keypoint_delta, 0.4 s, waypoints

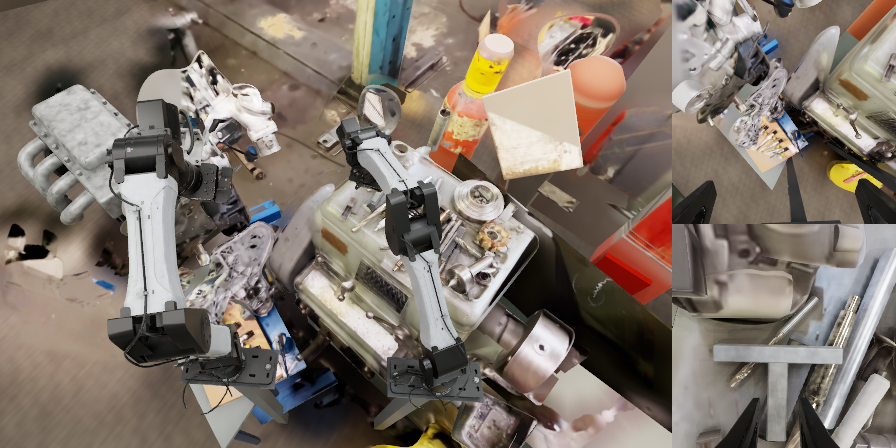R 131 881 664, 36 90 24, 85 -22 -48, 28. L -252 639 470, 4 90 44, 100 -1 -8, 95. Camera 952, 1 85 52, 100 -1 0

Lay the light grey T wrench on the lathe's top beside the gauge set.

R504529503501499506508496501
